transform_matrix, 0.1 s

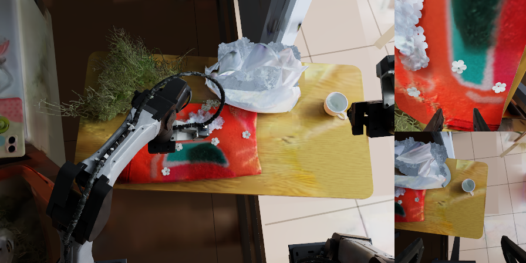R 277 -351 314, 48 2 -87, 2 -100 -1, 93. L 320 90 73, 1 0 -100, -100 2 -1, 36. Camera 4 30 1124, 31 -2 -95, -8 -100 0
right matrix: 0.874 0.021 0.485 0.277 0.014 -1.000 0.019 -0.351 0.485 -0.010 -0.875 0.314; gripper: 0.093
left matrix: -0.024 -1.000 0.015 0.320 -1.000 0.024 -0.001 0.090 0.000 -0.015 -1.000 0.073; gripper: 0.036

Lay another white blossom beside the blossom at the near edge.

right matrix: 0.874 0.021 0.485 0.276 0.014 -1.000 0.019 -0.351 0.485 -0.010 -0.875 0.314
left matrix: -0.039 -0.999 -0.011 0.353 -0.999 0.039 0.016 0.096 -0.016 0.012 -1.000 0.060
